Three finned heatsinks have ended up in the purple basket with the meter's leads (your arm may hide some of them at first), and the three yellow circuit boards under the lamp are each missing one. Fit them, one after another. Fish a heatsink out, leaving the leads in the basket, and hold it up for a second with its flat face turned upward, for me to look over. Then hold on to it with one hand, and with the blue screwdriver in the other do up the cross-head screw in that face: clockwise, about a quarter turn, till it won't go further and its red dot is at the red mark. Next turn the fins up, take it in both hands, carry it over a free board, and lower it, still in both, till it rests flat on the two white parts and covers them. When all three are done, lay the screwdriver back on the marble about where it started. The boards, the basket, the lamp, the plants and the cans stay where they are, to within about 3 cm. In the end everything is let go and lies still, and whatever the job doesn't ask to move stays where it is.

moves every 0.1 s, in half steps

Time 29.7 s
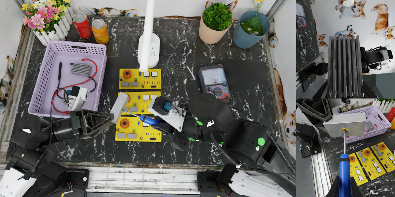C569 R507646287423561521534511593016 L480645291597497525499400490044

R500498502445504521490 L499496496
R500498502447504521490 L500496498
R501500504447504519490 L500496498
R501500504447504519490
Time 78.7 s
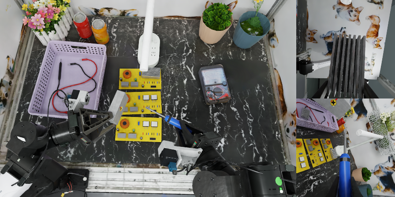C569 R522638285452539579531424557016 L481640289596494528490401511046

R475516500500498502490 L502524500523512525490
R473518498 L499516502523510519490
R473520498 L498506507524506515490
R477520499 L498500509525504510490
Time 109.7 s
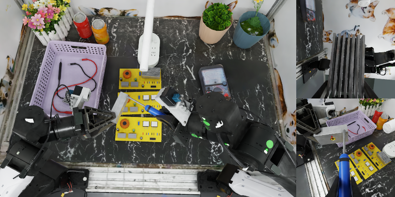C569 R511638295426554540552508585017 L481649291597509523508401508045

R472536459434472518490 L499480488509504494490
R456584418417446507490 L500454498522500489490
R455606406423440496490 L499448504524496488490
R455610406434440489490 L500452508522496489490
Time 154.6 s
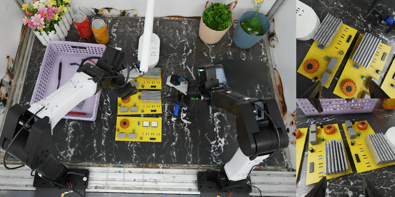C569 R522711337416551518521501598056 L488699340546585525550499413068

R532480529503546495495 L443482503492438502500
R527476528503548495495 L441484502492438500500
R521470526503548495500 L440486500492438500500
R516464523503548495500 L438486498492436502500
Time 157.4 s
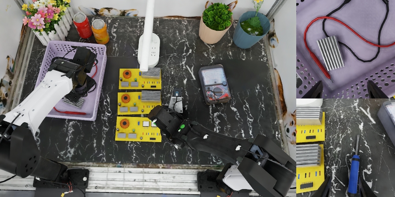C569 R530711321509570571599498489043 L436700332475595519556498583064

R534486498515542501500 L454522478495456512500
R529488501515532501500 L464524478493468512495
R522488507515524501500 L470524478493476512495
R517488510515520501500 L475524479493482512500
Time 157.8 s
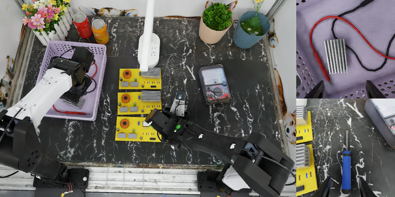C569 R533712319518569570597498477043 L433703331473595514543499590060

R513488511515516501500 L472524478493486512500
R511490510514514499500 L472526478493486512500
R509490510514512499500 L473526480495488512500
R509490510514512499500 L475524483495490512500
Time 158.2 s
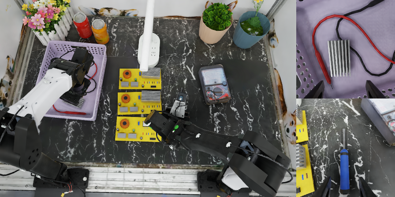C569 R534714319521569569596498473043 L432705330472595511538500592060

R509486512512510499500 L478518485495492512500
R507482513512508499500 L480512486495494512500
R508480515512506499500 L482510486496496511500
R508480515512506499500 L482508486496496511500
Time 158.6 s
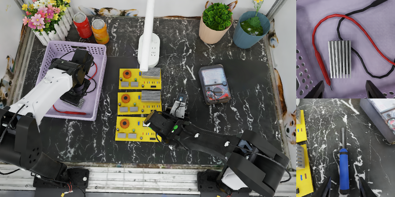C569 R534714319521569569596498472043 L431706330472595511536501593060

R508480515512506499500 L482508486495498512500
R505482513512506499500 L485506487496498509500
R503484512510504500500 L489504490496500507500
R500488508506504501500 L493504489
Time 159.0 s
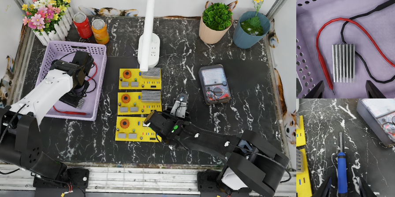C569 R535713320524566571595498470043 L429707329468594510535503593060

R498492507 L496502493
R497494503 L499500494
hold
hold
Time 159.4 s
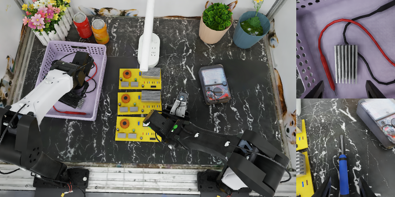C569 R534712320524565572595499469043 L429707328467594509535504593060

hold
hold
hold
R501508506498494500500 L502510501508500500500
R501512514498488500500 L500522502515500501500
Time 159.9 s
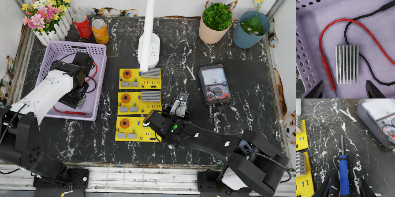C569 R534712321524564573595499470043 L428709327466594508535505593060

R499526515498484500500 L501536504519500502500
R500538510498484500500 L502530518525500500500
R493540506496484501500 L507518531531500499500
R491538504496488501500 L508508535528500497500
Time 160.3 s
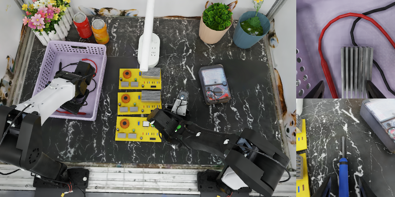C569 R535715323521563575596500474043 L427716325464593511535503594060

R492538502496490501500 L507508531522500497500
R495538497496492499500 L508512527518500496500
R499538494494494499500 L508516525514500497500
R499534494494494499500 L509520520511500495500
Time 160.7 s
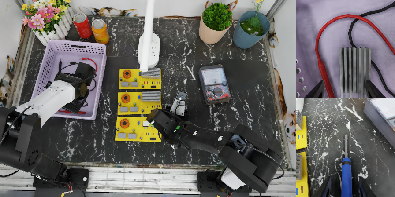C569 R534718324519563575597500475043 L427716327463592515535499594060

R501534494494494499500 L510526516509500494500
R502536491494494499500 L512530514507500494500
R502532491494496499500 L513530511504502493500
R502528491494496499493 L512528507502502493500
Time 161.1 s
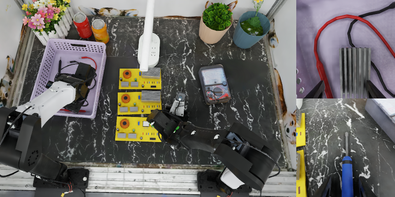C569 R534720324519563575597500476041 L427716329462591519535495594060

R502522491494496499493 L513528503500502492500
R502520491494496499500 L513528501498502492500
R504520491494496499500 L513528501498502492500
R504520491494496499500 L514528499498502492500
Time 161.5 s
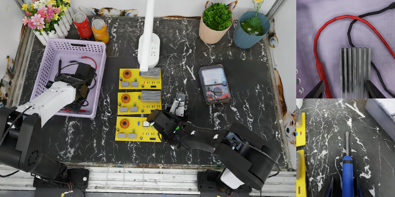C569 R534720324518564575597500476037 L427716329462590519535495594060

R504518493494496499500 L514528499498502492500
R501512496496496499489 L514528499498502492491
R500506498498498499489 L514528499496502493491
R501506496498498499494 L512528497496502493495
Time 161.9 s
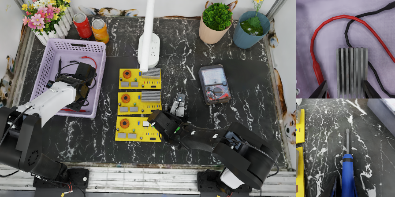C569 R534721324517564575597501477026 L427717330462590521535493593051

R503506495 L511526495494502493500
R503506495 L511528495494502493500
R503506495 L511526493494502493500
R503506495497500497490 L511526495494502493492
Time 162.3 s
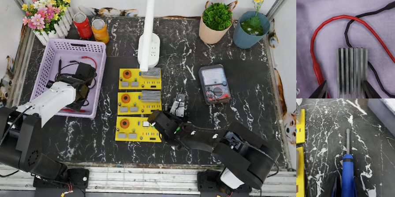C569 R534721324517564575597501477024 L427717330462590521535492593049

R503506495497500497490 L511528493494502493492
R505506495497500497495 L510526491492502494495
R505504497 L509526487490502494500
R505504497 L509526487490502494500
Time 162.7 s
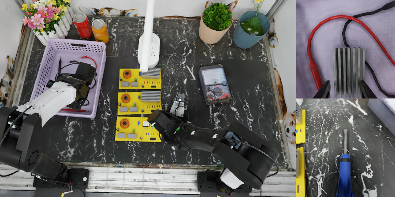C569 R533721324517564575597501477017 L427717331463590523535491593043

R503504495 L509526487490502494500
R503504495498500499483 L509526487490502494460
R505504497498500499483 L509526487490502494460
R505504497498500499484 L508526484488502495463
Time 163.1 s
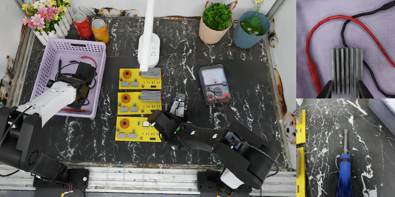C569 R533721324517564575597501477017 L428717331463590523535490593037

R503504497498500499485 L508528484488502495463
R503504495498500499485 L508526484490502494463
R503504495 L508526484488502495490
R503504497 L508528484488502495490
R505504497 L508526484490502494490
R503504497 L508526484490502494490
R503504495 L508528484488502495490
R503504497 L508528484488502495490
R503504497 L508526484488502495490
R503504497 L508526484490502494490
R503504497 L508526484490502494490
R503504497 L508528484488502495490
R503504497 L508528484488502495490
R503504497 L508526484490502494490
R503504497 L508528484488502495490
R503504497 L504514493495500497490
R503504497 L500500502500500500490
R503504497 L500500502500500500514
R503504497
R503504497
R503504497 L503502505501500498490
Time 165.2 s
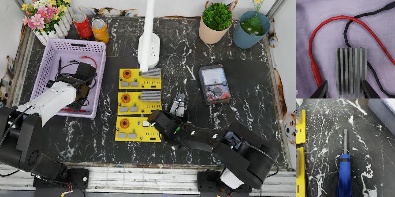C569 R533721324517564575597501477017 L427716331462590522535492593047

R503504497 L504502507503500497489
R503504497 L503502505501500498493
R503504497 L502502500
R503504497
R503504497
R503504497 L502494501501500498500
R503504497 L503486503505500497500
R503504497 L505478505507500496500
R503504497 L506470509511500495500
R503504497 L502468510501500487507
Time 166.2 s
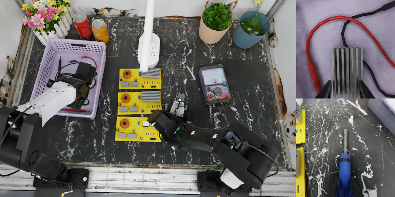C569 R533721324517564575597501477017 L427716331463590523535490593040

R503504497 L498468509491500478507
R503504497 L495466514483500471514
R503504497 L496472511477504471510
R503504497 L500500500500500500506
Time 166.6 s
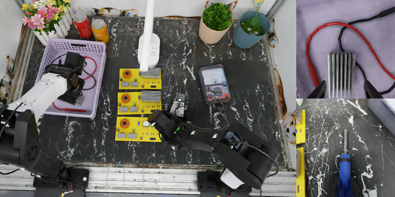C569 R533721324517564575597501477017 L425712335473595517530491595055

R503504497 L500500500500500500500
R503504497
R503504497 L497480515508498500500
R503504497 L498480517508498500500
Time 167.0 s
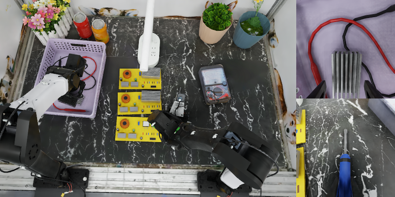C569 R533721324517564575597501477017 L426714333472595515531494595055

R503504497 L499482515508500500500
R503504497 L499482515508500500500
R503504497 L499482515508500500500
R503504497 L499484513508500500500
R503504497 L498486511506500501500
R503504497 L498488507
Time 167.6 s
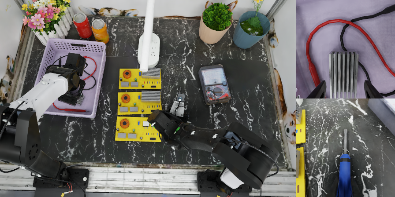C569 R533721324517564575597501477017 L426714334472595516530493595055

R503504497 L498488507
R503504497 L499490504
R503504497 L499494502
R503504497
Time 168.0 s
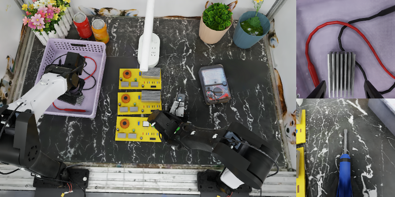C569 R533721324517564575597501477017 L426712334472594518530491595055

R503504497
R503504497
R503504497 L499500502493502498507
R503504497 L498502507486504493507
R503504497 L497506505484504492500
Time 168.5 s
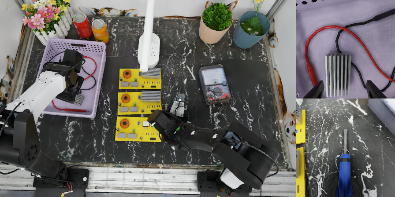C569 R533721324517564575597501477017 L424710337473594519530489595062

R503504497 L501522496480506493500
R503504497 L506538482478506493500
R503504497 L509542479480506494500
R503504497 L508542484484504494500
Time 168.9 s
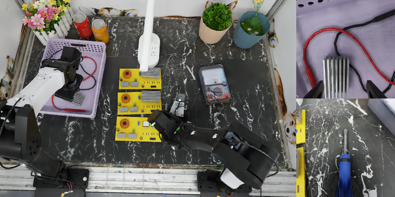C569 R533721324517564575597501477017 L424711337474595515531493595062

R503504497 L509542486486504495500
R503504497 L509542486488504495500
R503504497 L509544486488504495500
R503504497 L508542482488504495500
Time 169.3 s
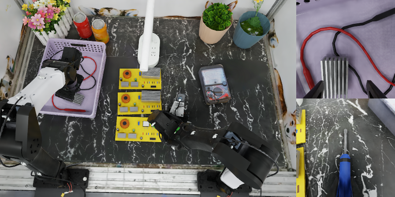C569 R533721324517564575597501477017 L424712338474595516531493595062

R503504497 L508542482488504495500
R503504497 L508540482486502495500
R503504497 L508536482486502495500
R503504497 L506534482486502495500
